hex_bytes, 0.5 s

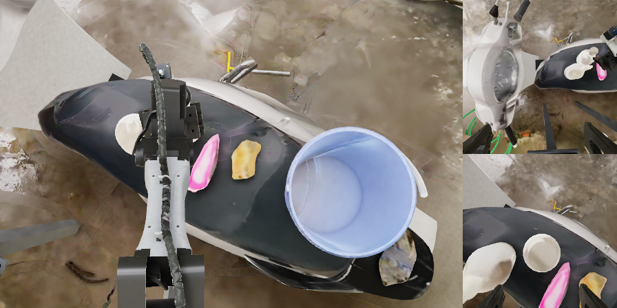R -9 852 182, 4 89 46, 98 -12 14, 75. L -338 531 163, 22 87 43, 88 1 -47, 93. Camera 1853, 13 99 12, 99 -13 0

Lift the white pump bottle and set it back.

8017DB98280B81E7FE326800800800800800800000
